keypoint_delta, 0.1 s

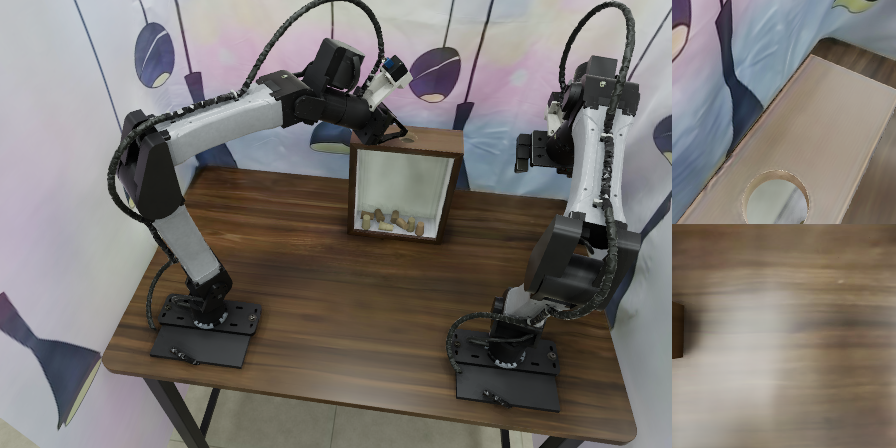R 386 587 680, 5 89 45, 99 1 -12, 91. L 115 545 758, 79 51 35, 40 1 -92, 42. Camera 860, 0 73 68, 100 0 0

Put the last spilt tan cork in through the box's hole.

R500500500496500501504500499 L447488479501501495498502503
